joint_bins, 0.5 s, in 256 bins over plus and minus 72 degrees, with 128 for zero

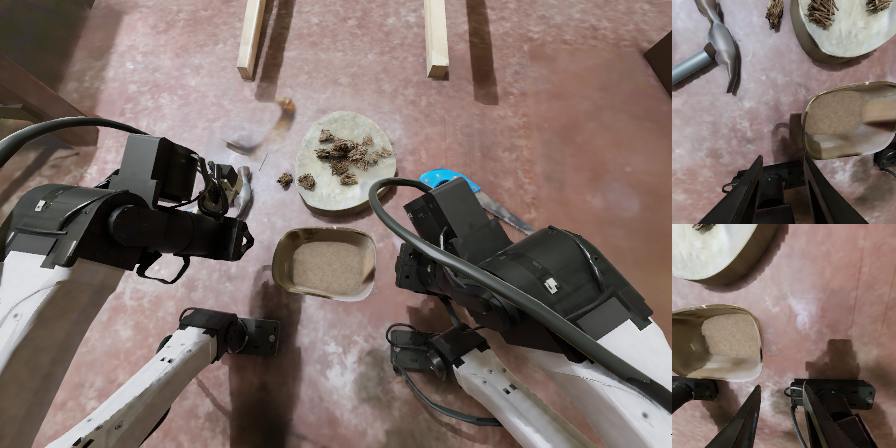R joints 32 56 54 -76 0 38, 144 -130 166, 18 11 -98, -9 -99 -13, 40. L joints -4 58 55 -75 8 1, 176 185 164, 19 -15 -97, -10 -99 13, 39. Camera 72 -16 599, 32 5 -95, 7 -100 -3

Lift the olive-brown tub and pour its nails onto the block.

128 124 130 125 137 126 111 133 124 129 130 126 133 110
